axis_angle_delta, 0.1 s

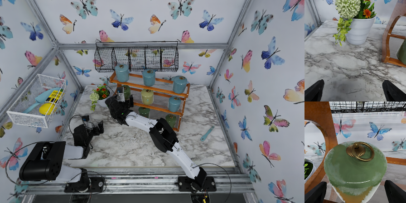R 483 118 187, 97 -7 -22, -8 -100 1, 89. L 342 316 81, 94 2 -35, 4 -100 6, 89. Camera -122 -59 872, 63 -1 -78, -1 -100 0

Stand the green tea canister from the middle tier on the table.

right position: 0.9 0.0 -0.3; rotation: -0.48 0.03 -0.88 1.0
left position: 0.0 0.0 0.0
